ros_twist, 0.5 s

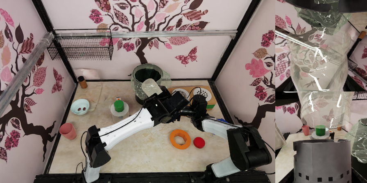R 320 -85 220, 22 97 -9, 97 -22 -2, 76. L 336 -19 351, 94 20 -28, -32 81 -49, 74. Camera -132 62 905, 65 0 -76, -2 -100 -1

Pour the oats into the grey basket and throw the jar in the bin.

right_twist: {linear: {x: 0.000, y: 0.000, z: 0.000}, angular: {x: 0.00, y: 0.00, z: 0.00}}
right_gripper: {position: 0.035}
left_twist: {linear: {x: -0.003, y: 0.033, z: 0.053}, angular: {x: -0.05, y: -0.01, z: 0.01}}
left_gripper: {position: 0.033}
